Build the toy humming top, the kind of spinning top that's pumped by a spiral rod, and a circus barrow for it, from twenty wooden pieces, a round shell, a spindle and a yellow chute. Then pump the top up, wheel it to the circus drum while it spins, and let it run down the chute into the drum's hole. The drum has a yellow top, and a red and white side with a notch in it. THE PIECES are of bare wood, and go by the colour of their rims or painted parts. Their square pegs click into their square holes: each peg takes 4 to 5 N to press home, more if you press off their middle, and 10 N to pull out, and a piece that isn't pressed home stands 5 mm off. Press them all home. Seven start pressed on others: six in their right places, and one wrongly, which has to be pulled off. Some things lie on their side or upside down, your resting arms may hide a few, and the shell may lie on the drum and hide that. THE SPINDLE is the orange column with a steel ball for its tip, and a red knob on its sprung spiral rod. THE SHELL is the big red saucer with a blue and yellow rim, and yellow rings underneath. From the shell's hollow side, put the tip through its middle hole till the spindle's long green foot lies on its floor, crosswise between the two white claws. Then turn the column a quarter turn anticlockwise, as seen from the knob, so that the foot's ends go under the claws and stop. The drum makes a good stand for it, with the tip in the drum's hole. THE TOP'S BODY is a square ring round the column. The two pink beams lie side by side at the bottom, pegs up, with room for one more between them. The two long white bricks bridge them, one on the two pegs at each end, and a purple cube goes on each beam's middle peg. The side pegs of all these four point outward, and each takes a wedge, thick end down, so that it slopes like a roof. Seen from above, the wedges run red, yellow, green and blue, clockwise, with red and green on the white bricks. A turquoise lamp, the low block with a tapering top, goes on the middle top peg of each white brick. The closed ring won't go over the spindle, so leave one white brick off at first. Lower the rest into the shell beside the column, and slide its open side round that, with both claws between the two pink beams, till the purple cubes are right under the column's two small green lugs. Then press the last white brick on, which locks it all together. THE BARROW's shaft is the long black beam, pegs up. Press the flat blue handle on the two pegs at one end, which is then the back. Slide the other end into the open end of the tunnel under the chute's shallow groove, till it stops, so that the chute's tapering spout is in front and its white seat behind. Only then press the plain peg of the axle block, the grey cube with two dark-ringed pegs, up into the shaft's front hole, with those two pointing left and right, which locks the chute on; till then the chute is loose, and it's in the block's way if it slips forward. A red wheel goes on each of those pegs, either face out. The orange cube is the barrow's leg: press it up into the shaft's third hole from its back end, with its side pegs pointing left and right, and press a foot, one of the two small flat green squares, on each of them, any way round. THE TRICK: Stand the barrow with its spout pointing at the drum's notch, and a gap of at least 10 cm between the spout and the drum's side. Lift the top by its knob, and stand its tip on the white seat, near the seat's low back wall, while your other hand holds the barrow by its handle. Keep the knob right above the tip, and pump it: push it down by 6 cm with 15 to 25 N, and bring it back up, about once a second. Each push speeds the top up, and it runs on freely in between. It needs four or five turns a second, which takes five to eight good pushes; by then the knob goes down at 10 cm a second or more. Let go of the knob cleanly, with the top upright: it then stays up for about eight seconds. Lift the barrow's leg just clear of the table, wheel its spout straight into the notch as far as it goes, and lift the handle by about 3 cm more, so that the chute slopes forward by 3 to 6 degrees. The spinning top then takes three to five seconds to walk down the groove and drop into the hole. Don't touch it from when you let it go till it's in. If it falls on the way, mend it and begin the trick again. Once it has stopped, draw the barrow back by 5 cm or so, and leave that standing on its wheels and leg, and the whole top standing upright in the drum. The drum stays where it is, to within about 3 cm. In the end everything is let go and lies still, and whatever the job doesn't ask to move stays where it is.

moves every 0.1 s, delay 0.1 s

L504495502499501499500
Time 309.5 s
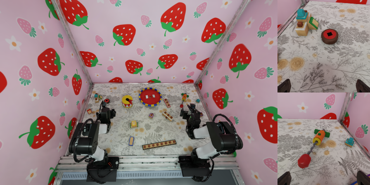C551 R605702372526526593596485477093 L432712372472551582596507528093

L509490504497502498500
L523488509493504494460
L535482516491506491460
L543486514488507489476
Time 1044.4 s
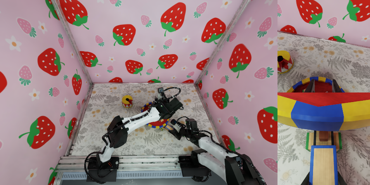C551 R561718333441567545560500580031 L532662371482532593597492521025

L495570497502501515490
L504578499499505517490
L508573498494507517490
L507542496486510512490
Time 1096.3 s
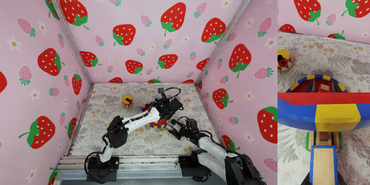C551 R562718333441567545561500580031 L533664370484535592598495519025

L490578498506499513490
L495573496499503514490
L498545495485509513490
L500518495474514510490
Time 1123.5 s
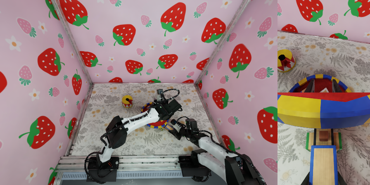C551 R562718333441567545561500580031 L531665370483533593598496520025

L498571500503500512490
L500541499490506509490
L502512498479511506490
L504483494482513504490
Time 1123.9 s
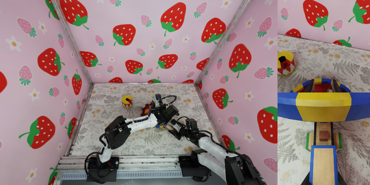C551 R562718333441567545561500580031 L530672370481528594598497520025

L505456489490512500490
L500482490488504502490
L499515493483497506490
L500545500492494509490
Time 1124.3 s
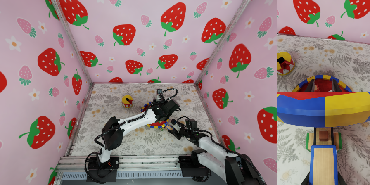C551 R562718333441567545561500580031 L532660368490540591599496512025

L500567504502493512490
L494571503510494512490
L494577502511497512490
L498570500504500512490
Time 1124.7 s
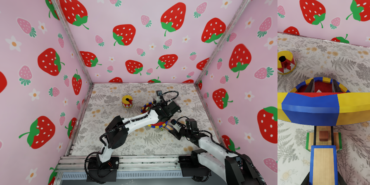C551 R562718333441567545561500580031 L530667370480527594597494522025

L501540499490506509490
L502511498479510506490
L505482493482512503490
L506457489490512500490
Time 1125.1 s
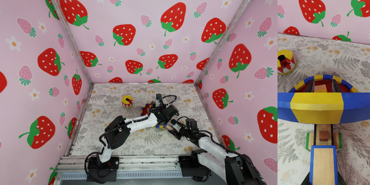C551 R562718333441567545561500580031 L531670370486534593599499516025

L500485489487504502490
L499516492482497506490
L500543500492494509490
L499567503503493512490
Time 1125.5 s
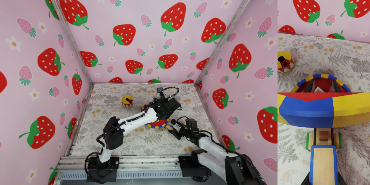C551 R562718333441567545561500580031 L532661369489541591599497513025

L493571503510494512490
L494577502510497511490
L499570501503500512490
L501540499490506509490
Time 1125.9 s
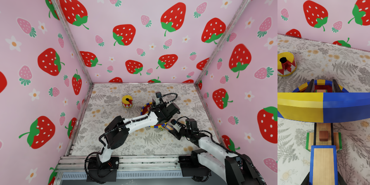C551 R562718333441567545561500580031 L529669370479524595597493523025

L502511498479510506490
L508480498483512503490
L512454498491512500490
L507467497495508501490
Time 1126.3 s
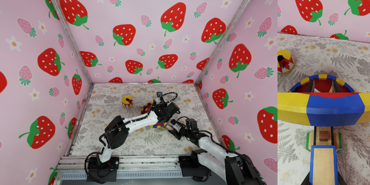C551 R562718333441567545561500580031 L533665370489535593599497513025

L502487496496506503490
L500502497496503505490
L500508498496502505490
L500507498497502504490
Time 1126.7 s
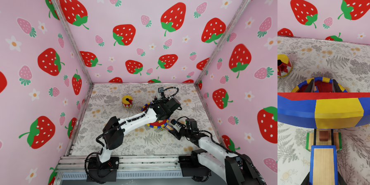C551 R562718333441567545561500580031 L533660369492537593599497510025

L501506499498502503490
L501505500
L501505500
L500504500
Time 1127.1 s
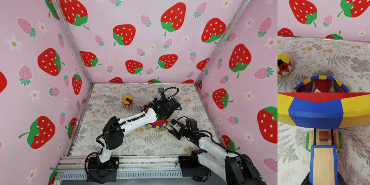C551 R562718333441567545561500580031 L533660369493538592600499508025

L500504500
L500504500
L499504500
L499503500
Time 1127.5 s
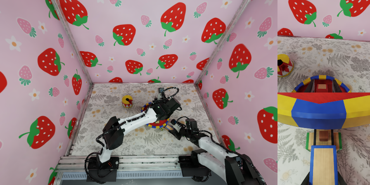C551 R562718333441567545561500580031 L533661369493538592600500508025

L500503500
hold
hold
hold
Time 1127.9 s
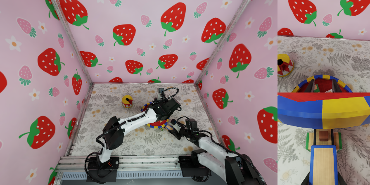C551 R562718333441567545561500580031 L533661369493539592600500508025

hold
hold
hold
hold
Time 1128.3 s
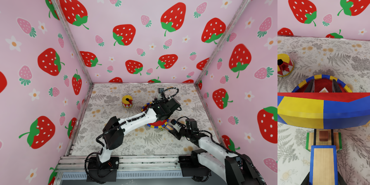C551 R562718333441567545561500580031 L533661369493539592600500508025

hold
hold
hold
hold
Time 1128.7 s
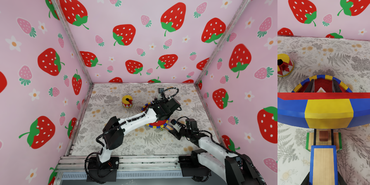C551 R562718333441567545561500580031 L533661369493539592600500508025

hold
hold
hold
hold
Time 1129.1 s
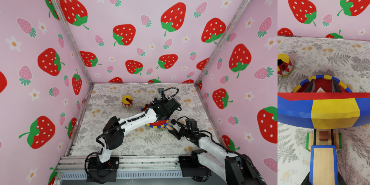C551 R562718333441567545561500580031 L533661369493539592600500508025

hold
hold
hold
hold
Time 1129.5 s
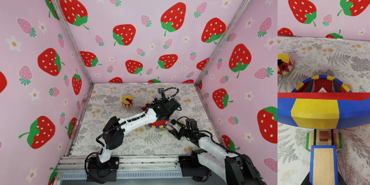C551 R562718333441567545561500580031 L533661369493539592600500508025

hold
hold
hold
hold
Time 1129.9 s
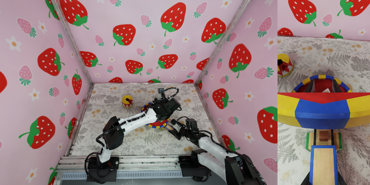C551 R562718333441567545561500580031 L533661369493539592600500508025

hold
hold
hold
hold
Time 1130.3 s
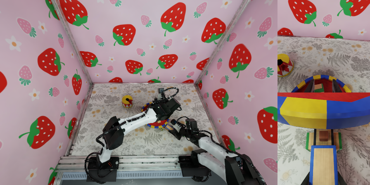C551 R562718333441567545561500580031 L533661369493539592600500508025

hold
hold
hold
hold
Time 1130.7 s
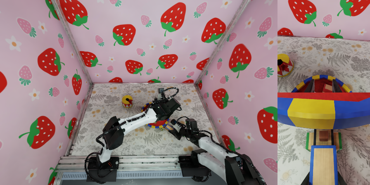C551 R562718333441567545561500580031 L533661369493539592600500508025

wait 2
L497497500498494501490
L494494499496489501490
L492490499495486501490
L487490496494485500490
L484493494495488502490
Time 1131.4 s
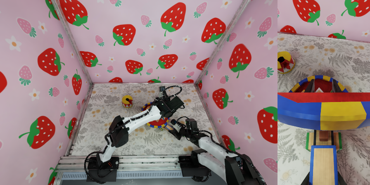C551 R562718333441567545561500580031 L535661371484543589598500518025

L483492494498492502490
L484491494500495502490
L488491496501497501490
L491490497
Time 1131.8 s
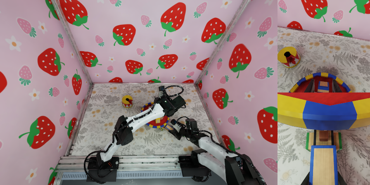C551 R562718333441567545561500580031 L533661370478545587597501524025

L492490498
L493490498
L495490498
L497490498
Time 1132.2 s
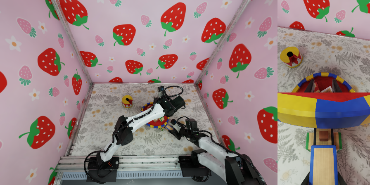C551 R562718333441567545561500580031 L531661369477544586597503525025

L498491499
L499492500
L500492500
L500492500
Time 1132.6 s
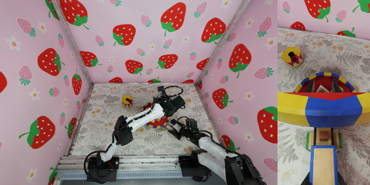C551 R562718333441567545561500580031 L531661369476545586597504525025

L500492500
L500492501
L501493500
L501493500
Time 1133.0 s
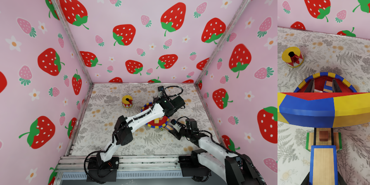C551 R562718333441567545561500580031 L531661369476545586597504525025

L501493500
L500493501
L500493501
L500493501
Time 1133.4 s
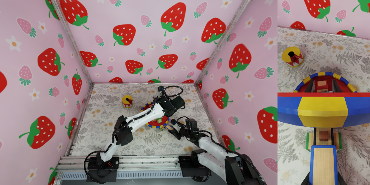C551 R562718333441567545561500580031 L531661369476545586597504524025

L500497501
L501501501501500498490
L501505501
L501511501499500499490
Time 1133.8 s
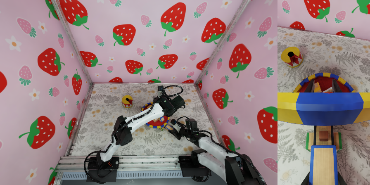C551 R562718333441567545561500580031 L531659369478545587597501524025

L501515501
L502517501
L502516500
L502514500
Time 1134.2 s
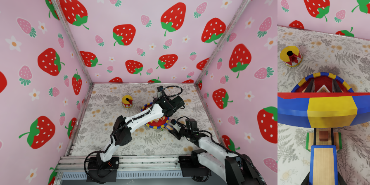C551 R562718333441567545561500580031 L531661369478545587597501524025

L502513501
L502513501
L502514501
L501513500497500502490
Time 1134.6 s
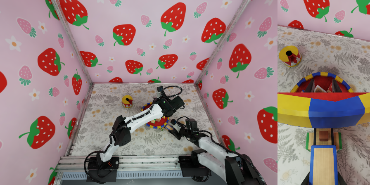C551 R562718333441567545561500580031 L531661369479545587597499524025

L500513500497500503490
L500513500497500503490
L500513499497500503490
L500512499497500503490
